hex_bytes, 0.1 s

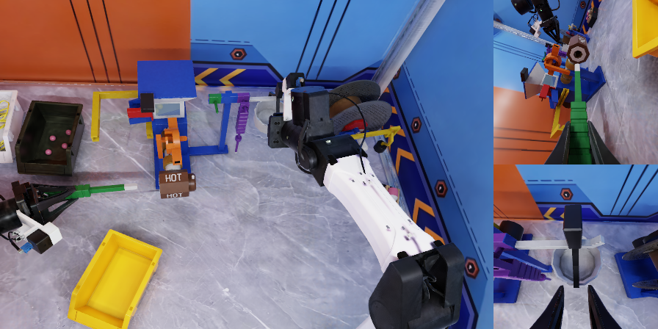R 166 644 499, -14 65 75, 99 3 16, 29. L -265 725 331, 85 12 51, 8 93 -35, 20. Camera 847, 12 85 51, 99 -14 0

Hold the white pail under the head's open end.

801800816803807803B2E800800800800800800EC5
